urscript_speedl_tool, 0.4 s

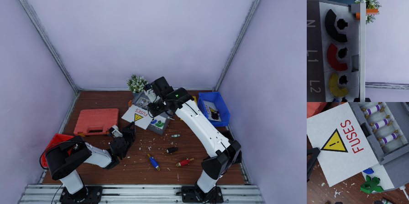R -3 586 446, -33 83 45, 81 0 58, 31. L -126 732 447, 24 4 97, 1 -100 4, 4. Camera 877, -1 77 64, 100 1 0

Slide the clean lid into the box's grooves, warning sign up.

speedl(in_tool([0.000, 0.000, 0.000, 0.00, 0.00, 0.00]), a=5) # right
rq_move(165) # right
speedl(in_tool([-0.001, 0.000, -0.001, 0.00, 0.00, 0.00]), a=5) # left
rq_move(255) # left
